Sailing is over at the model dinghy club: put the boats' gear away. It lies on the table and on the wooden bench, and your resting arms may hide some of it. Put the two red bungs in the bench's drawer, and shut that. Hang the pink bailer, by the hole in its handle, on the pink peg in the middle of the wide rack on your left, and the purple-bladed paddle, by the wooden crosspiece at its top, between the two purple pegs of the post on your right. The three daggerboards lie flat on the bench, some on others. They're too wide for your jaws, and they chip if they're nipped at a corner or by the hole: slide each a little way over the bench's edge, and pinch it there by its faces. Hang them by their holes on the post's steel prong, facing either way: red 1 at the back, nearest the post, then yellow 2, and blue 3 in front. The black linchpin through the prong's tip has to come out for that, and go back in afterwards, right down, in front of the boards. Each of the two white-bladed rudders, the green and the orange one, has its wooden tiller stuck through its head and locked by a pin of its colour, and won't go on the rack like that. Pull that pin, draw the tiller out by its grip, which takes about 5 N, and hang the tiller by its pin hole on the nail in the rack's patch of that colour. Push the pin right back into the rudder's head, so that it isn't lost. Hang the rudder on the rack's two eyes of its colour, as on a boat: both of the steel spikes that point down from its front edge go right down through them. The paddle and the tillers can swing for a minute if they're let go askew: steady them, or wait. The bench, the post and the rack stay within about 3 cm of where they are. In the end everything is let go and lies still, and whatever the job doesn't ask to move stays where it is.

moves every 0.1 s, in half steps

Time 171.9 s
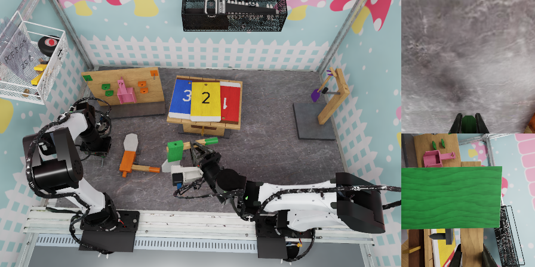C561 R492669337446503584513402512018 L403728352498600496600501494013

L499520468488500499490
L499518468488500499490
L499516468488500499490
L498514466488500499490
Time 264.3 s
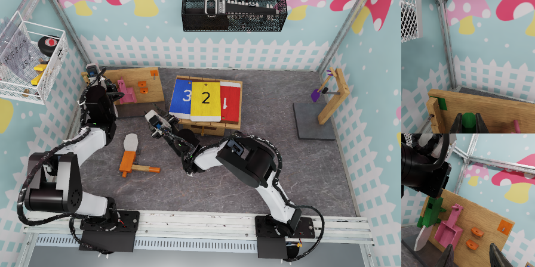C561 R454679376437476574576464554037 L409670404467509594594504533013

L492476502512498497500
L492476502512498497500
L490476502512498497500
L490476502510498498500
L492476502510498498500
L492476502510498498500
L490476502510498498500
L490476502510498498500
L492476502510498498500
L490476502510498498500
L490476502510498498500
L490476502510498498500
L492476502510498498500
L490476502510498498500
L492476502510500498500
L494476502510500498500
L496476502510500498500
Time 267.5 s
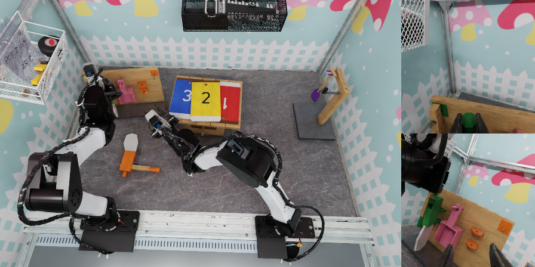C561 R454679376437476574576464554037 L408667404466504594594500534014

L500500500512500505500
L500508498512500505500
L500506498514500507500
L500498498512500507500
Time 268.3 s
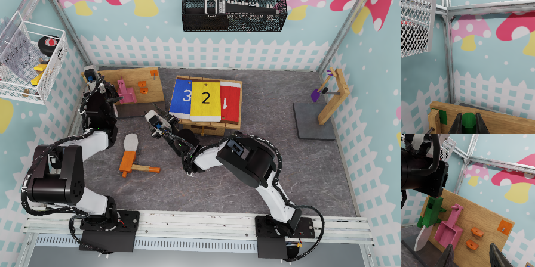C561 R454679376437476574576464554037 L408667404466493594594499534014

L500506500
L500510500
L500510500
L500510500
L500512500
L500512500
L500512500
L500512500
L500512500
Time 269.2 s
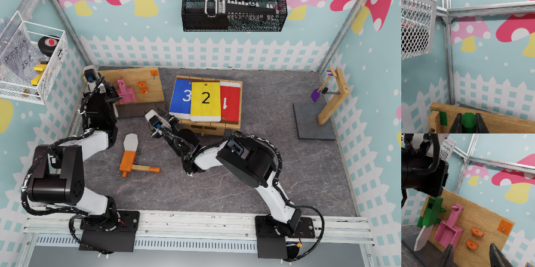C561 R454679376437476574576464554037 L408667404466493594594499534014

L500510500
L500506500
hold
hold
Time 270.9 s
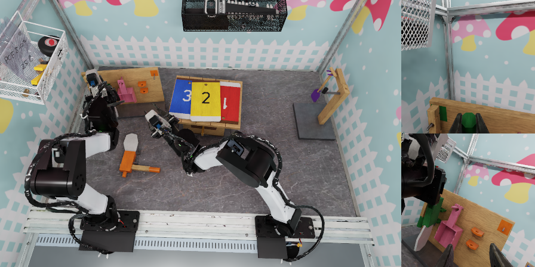C561 R454679376437476574576464554037 L408670404466490594594499534014

L500538502492500500500
L500544502488500501500
L500550504486500501500
L500554504486500501500
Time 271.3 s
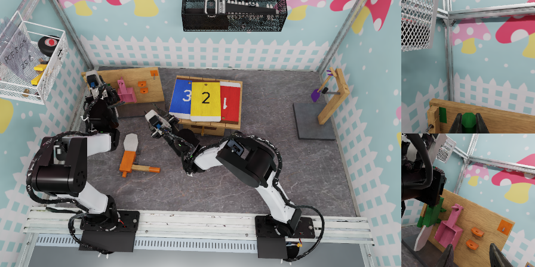C561 R454679376437476574576464554037 L408670404466486593594498534014

L500560504484500501500
L498566504482500501500
L498566506480500501500
L498568506478500501500
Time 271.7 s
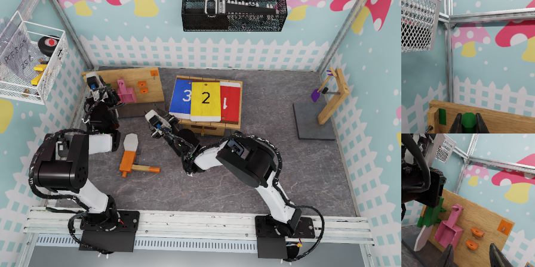C561 R454679376437476574576464554037 L408670403466483593594497534014

L500570506474500501500
L500570506474500499500
L500570506474500499500
L500570506474500499500
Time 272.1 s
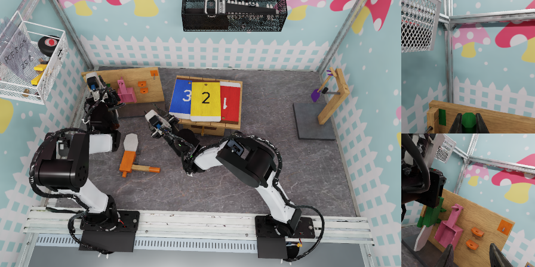C561 R454679376437476574576464554037 L408670403466482593594497534014

L500570506474500499500
L500570506472500499500
L498570506472500499500
L500570506472500499500
L500570506472500499500
L500570506472500499500
L500570506472500499500
L500570506472500499500
L500568506472500499500
L500564506474500501500
L500564506474500501500
L500562506474500501500
L500558506474500499500
L500550506472500499500
L500542504472500499500
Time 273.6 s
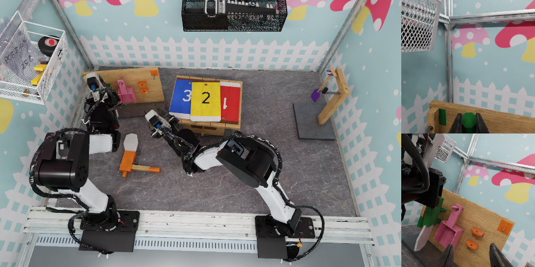C561 R454679376437476574576464554037 L408670403467483593594497533014

L500532504470500499500
L500524504472498499500
L500514506474498497500
L500508504478498497500
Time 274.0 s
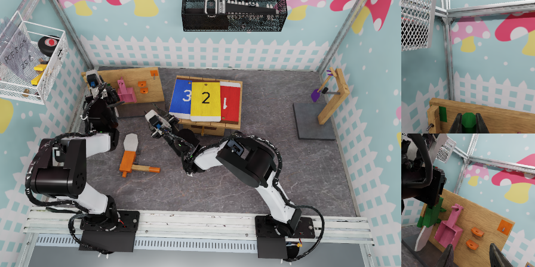C561 R454679376437476574576464554037 L408670404467490594594500533014

L500500502480500497500
L502490500484500497500
L502480498486498497500
L502470498490498496500
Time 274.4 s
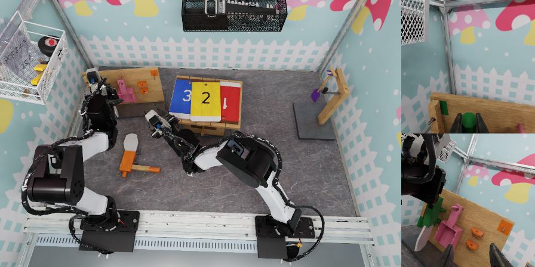C561 R454679376437476574576464554037 L408672403467499594594503533014

L502454500
L502432498504500496500
L504424496508500494500
L504416494512500493500
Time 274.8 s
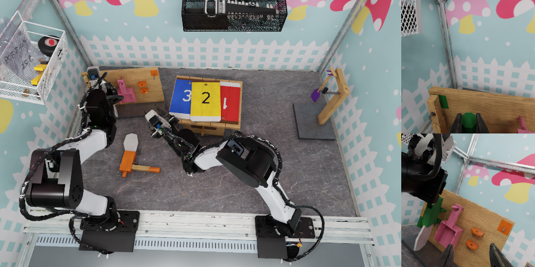C561 R454679376437476574576464554037 L408673404467508594594506533014

L502414494516498495500
L502412494520498495500
L504418494522500497500
L504424496524500497500
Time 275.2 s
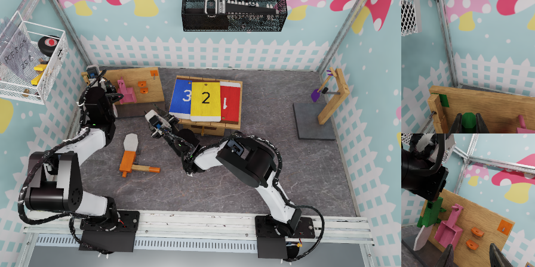C561 R454679376437476574576464554037 L408672404467511594594506533014

L504430496524500497500
L502436496524500497500
L502442496524498497500
L502442496524498497500
L502448496522498497500
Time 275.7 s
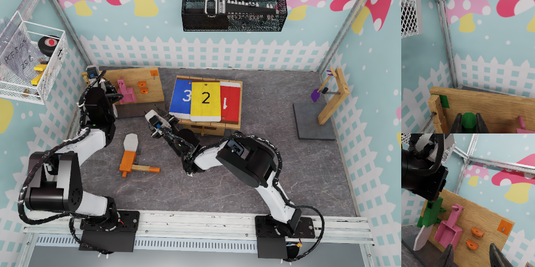C561 R454679376437476574576464554037 L408672403467509594594506533014

L504452498522500497500
L504452498520500497500
L504452498520500497500
L502452498520500497500
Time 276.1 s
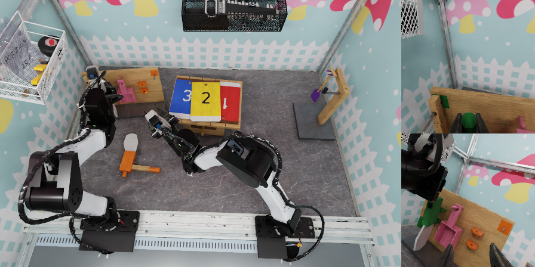C561 R454679376437476574576464554037 L408672403467508594594505533014

L502452498520500497500
L502452500518498497500
L502452500518498497500
L502452500518498497500
L502452500518500497500
L504452500518500497500
L504452500518500497500
L502452500518498497500
L502452500518498497500
L502452500518500497500
L504452500518500497500
L504452500518500497500
L502452500518498497500
L502452500518498497500
L502452500518498497500
L504452500518500497500
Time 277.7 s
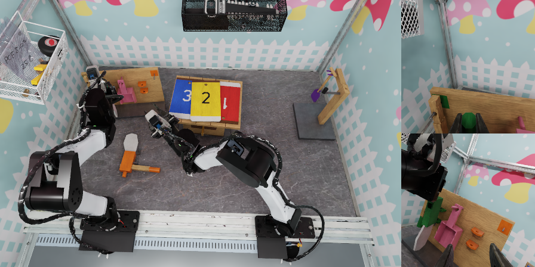C561 R454679376437476574576464554037 L408672403467508594594505533014

L504452500518500497500
L502454500516500497500
L502458500516500497500
L502458500516500497500
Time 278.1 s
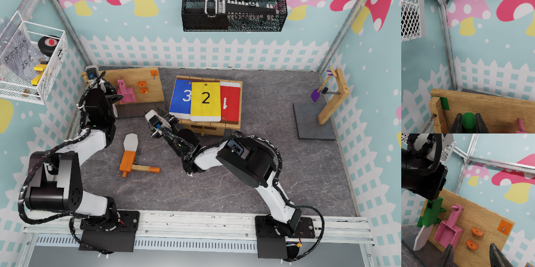C561 R454679376437476574576464554037 L408671403467507594594505533014

L502458500514500497500
L502460500514500497500
L504460500514500497500
L502460500514500497500
L502460500514500497500
L502460500514500497500
L502460500514500497500
L502460498514500497500
L502462500512500497500
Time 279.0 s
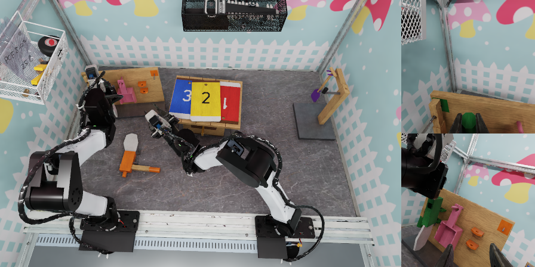C561 R454679376437476574576464554037 L408670403467505594594504533014

L502466498510500498500
L502468498510500500500
L502468498510500500500
L502468498510500500500
L500468498510500500500
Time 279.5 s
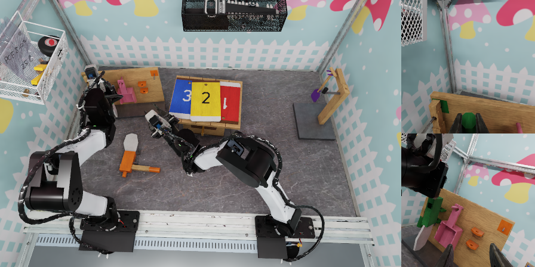C561 R454679376437476574576464554037 L408670403467505594594503533014

L500470498508500500500
L502470498508500500500
L502470498508500500500
L502470498508500500500
L500470498508498500500
L502472498508500500500
L500470498508498500500
L498470498508498500500
L498470498508498500500
L498470498508498500500
L500472498508498500500
L500470498508498500500
L500472498508500500500
L500472500508500500500
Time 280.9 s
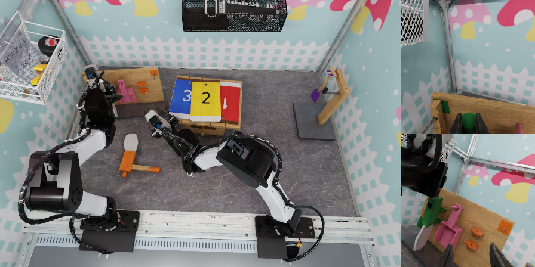C561 R454679376437476574576464554037 L408670403466504594594503534014

L500472500508500500500
L502472500508500500500
L502472500508500500500
L500472500508500500500
L500472500508500500500
L500470500508500500500
L502472500508500500500
L502472500508500500500
L500472500508500500500
L500472498508500500500
L500472498508500500500
L502472500508500500500
L502472500508500500500
L500472500508500500500
L500472500508500500500
L500472498508500500500
L502472500508500500500
L502472500508500500500
L500472500508500500500
L500472498508500500500
L500472498508500500500
L502472500508500500500
L502472500508500500500
L500472500508500500500
L500472498508500500500
L500472500508500500500
L502472500508500500500
L502472500508500500500
L500472500508500500500
L500472498508500500500
L500472498508500500500
L502472500508500500500
L502472500508500500500
L500472500508500500500
L500472500508500500500
L500472500508500500500
L502472500508500500500
L502472500508500500500
L500474498508500500500
L500478498506500500500
L500478498
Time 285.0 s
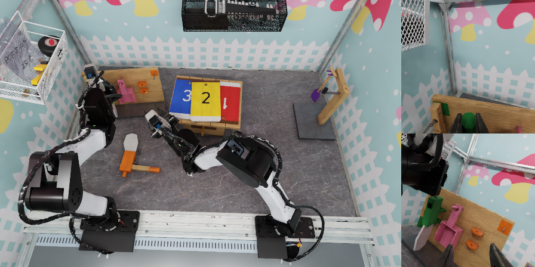C561 R454679376437476574576464554037 L408669403466503594594502534014

L500480498
L500480498
L500482498
L502484500
L502484500
L502484500
L500486498502500498500
L500488498498500498500
L500490498496500496500
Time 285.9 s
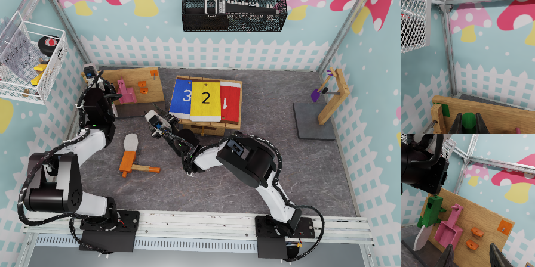C561 R454679376437476574576464554037 L408667403466503594594502534014

L500492498494500496500
L500498498494500496500
L500502498494500498500
hold
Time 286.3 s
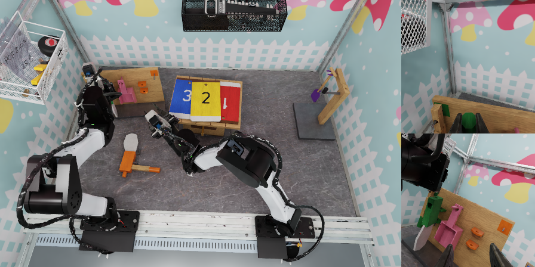C561 R454679376437476574576464554037 L408667403466505594594501534014

hold
hold
L502496498
L502494498
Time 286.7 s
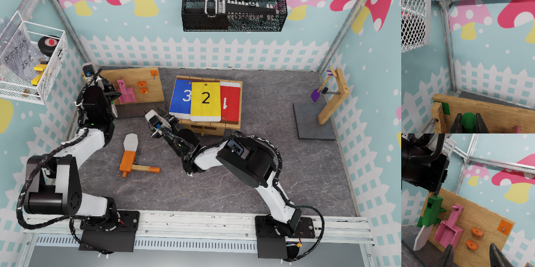C561 R454679376437476574576464554037 L408667403466506594594501534014

hold
hold
hold
hold
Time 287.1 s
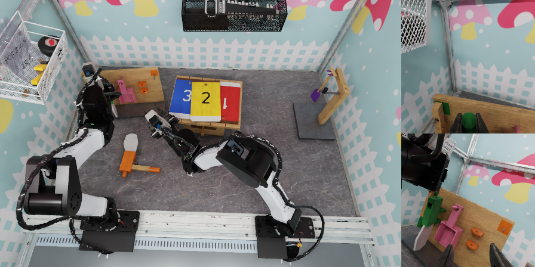C561 R454679376437476574576464554037 L408667403466506594594501534014

L500500500
L500502500
L500506500
L500512500
L500516500
L500520500
L500524502
L500532502
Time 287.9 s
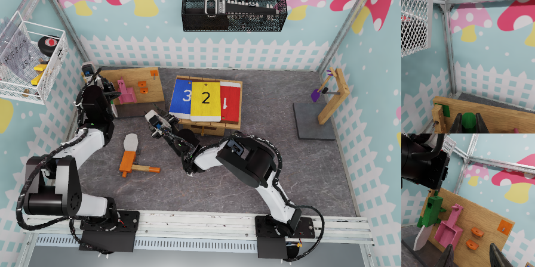C561 R454679376437476574576464554037 L408666403466505594594501534014

L500540500
L500550500
L500552500
L500550502
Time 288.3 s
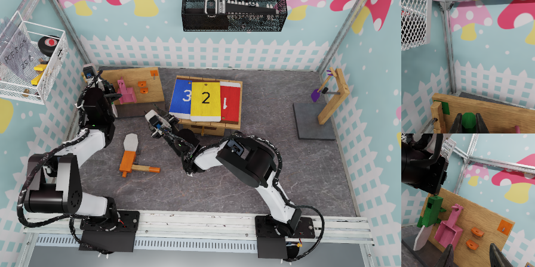C561 R454679376437476574576464554037 L408669403466505594594501534014

L500546502
L500546500
L500546500
L500546500
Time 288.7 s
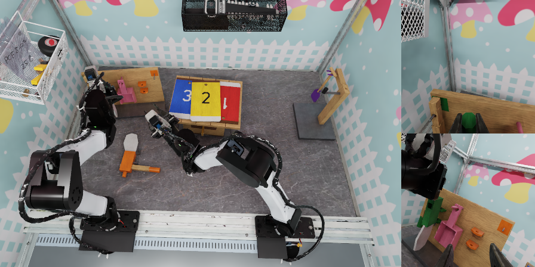C561 R454679376437476574576464554037 L408671403466504594594501534014

L500546500
L500548500
L500546498
L500542498
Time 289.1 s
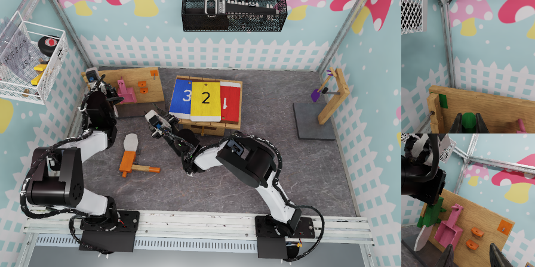C561 R454679376437476574576464554037 L408673403466504594594500534014

L500538498
L500536498
L500536498
L500536498
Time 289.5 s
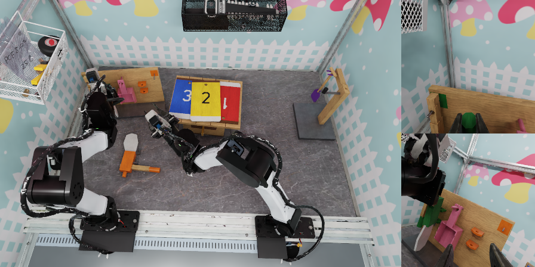C561 R454679376437476574576464554037 L408674403466504594594500534014

L500536498494500500500
L500530498
L500514498
L500504498
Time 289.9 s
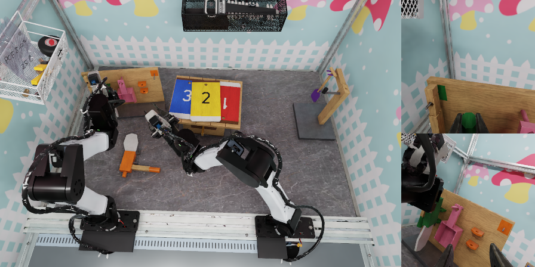C561 R454679376437476574576464554037 L408677403466506594594501534014

L500504498
L500504498
L500506498
L500506498
L500506498
L500506498
L500506498
L500506498
L500504498
L500504500
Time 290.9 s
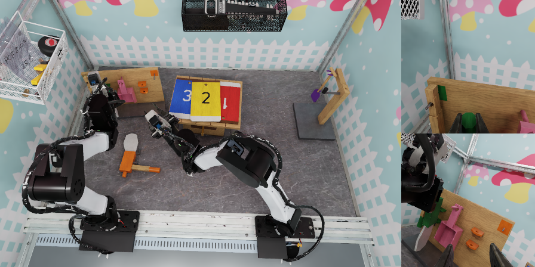C561 R454679376437476574576464554037 L408677403466505594594501534014

L500506500
L500506500
L500504498
L500504498
L500504500
L500506500
L500504500
L500504500
L500504498498500500516
L500506500498500500516
L500504500498500500510
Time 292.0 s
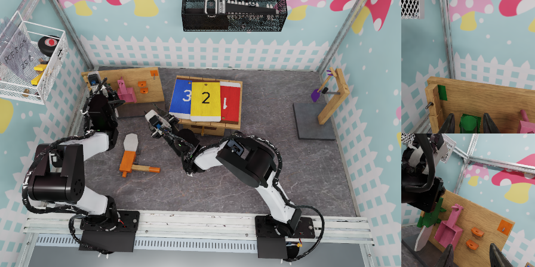C561 R454679376437476574576464554037 L408677403466506594594501534029

hold
L500504500
L500504500
R514502497498502500500 L504504492
R528502493496504498500 L505502486
R555504487490510496500 L509500472
R579490482488514497500 L512488459
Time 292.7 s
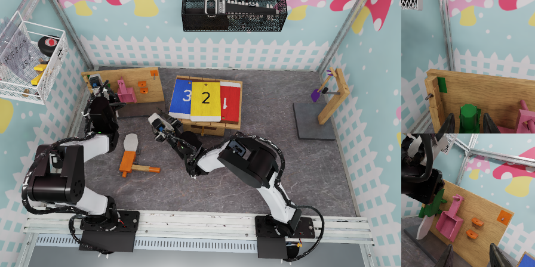C561 R459683374437481575575463554037 L409680401467507594594502533029

R581478486488516499500 L512480459
R586478488486518499500 L510488452500502494500
R588494490484518497500 L508504446493502488500
R576508493484516495500 L504514450489504488500
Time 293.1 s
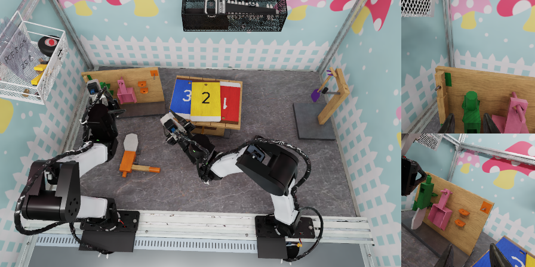C561 R471679370441486580578464551037 L410677393467506594594498533029

R560510499486514495500 L510524452483506479500
R548508502488512497500 L514538449477510469500
R534510502490510496500 L522554447468512461500
R524506503494508498500 L528562449464512458500
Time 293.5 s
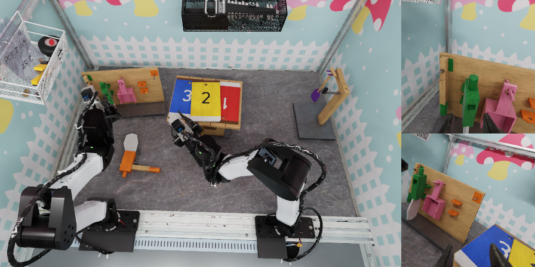C561 R476680369445491583580465549037 L412678386472516595594487530029

R514504507496506500500 L532572453458510454505
R512504505 L534576452456508454505
R512502505 L536568452456504454500
R512502505 L538554452460502454500
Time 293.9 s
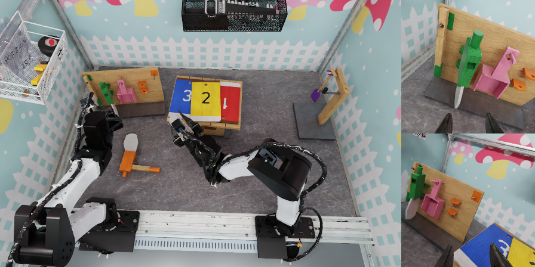C561 R477680369445491583580465549037 L416688379480538590591472532033

R512502505 L536546452460498454500
R512502505 L534544448460496454500
R512502505 L534544446458492456505
R510500504 L534544444458490458505
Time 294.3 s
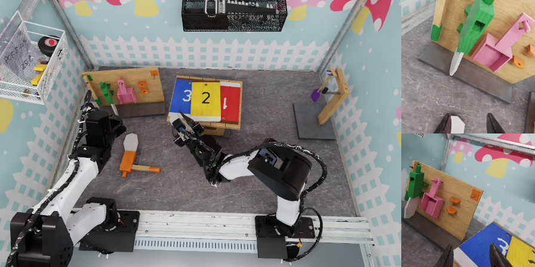C561 R477681370446492584580465549037 L421694373489557581582460540036

R506498502 L533542442458488460505
R504496500 L531542443456486462500
L531540441456482464500
L531542441454480466500
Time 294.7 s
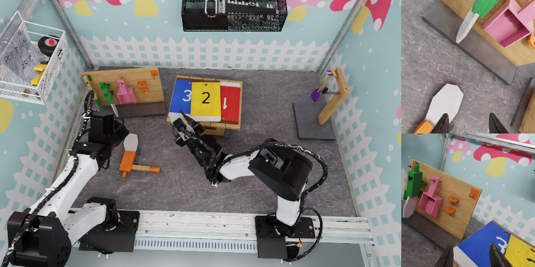C561 R478681370446493584581466548037 L426700366496572569571454553039

L529544439453476468500
L527544439451474470500
L525540439453472472500
L527538437453470474500
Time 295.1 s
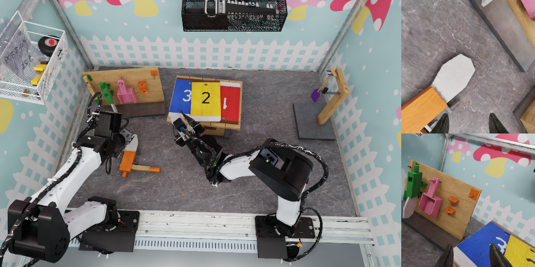C561 R478680370447492584581466548037 L430707360500586552557458570039

L525536437453468478500
L525536437451466482500
L523536437451464484500
L523534435451462488500
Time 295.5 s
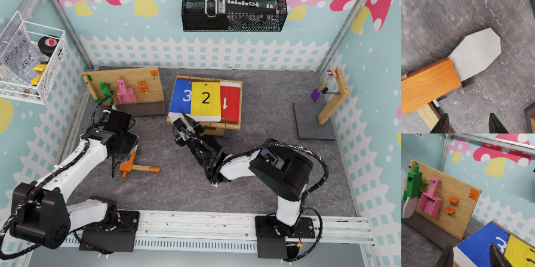C561 R478680370447492584581466548037 L434713353502594533542469585039

L521530435454464490500
L517524439458466494500
L512518447464470496500
L508512452468474499500
